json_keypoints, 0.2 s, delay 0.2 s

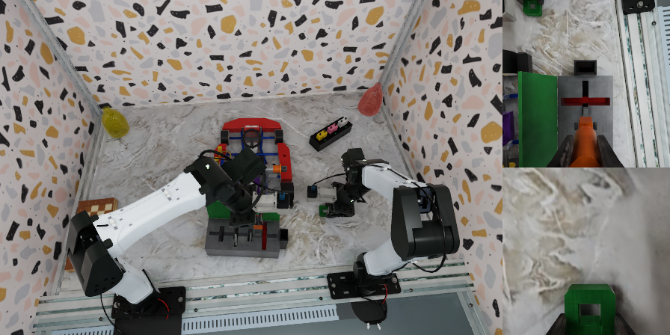R 227 -252 18, 0 31 -95, 98 -19 -6, 36. L 148 -15 184, -7 -43 -90, -99 14 1, 19. Camera -157 17 910, 54 -3 -84, -8 -100 -2
{"right": {"points": [226.0, -289.6, 132.1, 199.2, -246.6, 19.8, 254.0, -257.1, 16.6]}, "left": {"points": [156.6, 36.4, 292.1, 128.7, -12.9, 184.5, 167.1, -18.1, 184.0]}}

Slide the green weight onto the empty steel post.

{"right": {"points": [230.6, -288.8, 162.7, 215.1, -245.3, 49.7, 259.0, -254.0, 49.2]}, "left": {"points": [156.6, 36.4, 292.1, 135.3, -13.8, 184.4, 160.5, -17.2, 184.1]}}
